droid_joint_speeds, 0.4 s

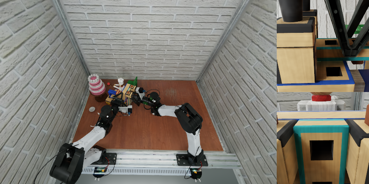R joints 39 119 69 54 -31 2, 393 120 199, 35 94 4, 94 -35 -1, 31. L joints -19 63 23 40 3 92, 349 180 230, 93 -36 -2, 0 4 -100, 87. Camera -115 67 889, 62 0 -79, 1 -100 1

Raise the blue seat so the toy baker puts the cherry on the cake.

[0.01, -0.01, 0.00, -0.01, 0.01, 0.01, 1.00, 0.00, 0.12, 0.05, 0.05, -0.01, 0.00, 0.06]
